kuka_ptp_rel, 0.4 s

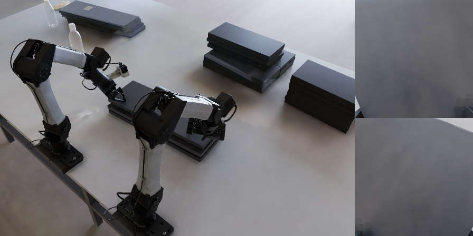R joints -2 100 64 -33 -24 -29, 385 -174 86, 34 40 -85, 55 -82 -16, 93. L joints 16 86 48 -30 25 26, 327 248 84, 44 -30 -84, -30 -94 18, 93. Camera -326 -648 937, 56 48 -67, 65 -76 0

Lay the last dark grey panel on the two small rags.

R: PTP_REL {A1 -5.09, A2 0.92, A3 1.63, A4 -2.57, A5 8.47, A6 -0.60}
R: GRIP(91.6)
L: PTP_REL {A1 5.28, A2 1.19, A3 1.61, A4 -2.33, A5 -8.33, A6 1.79}
L: GRIP(92.0)
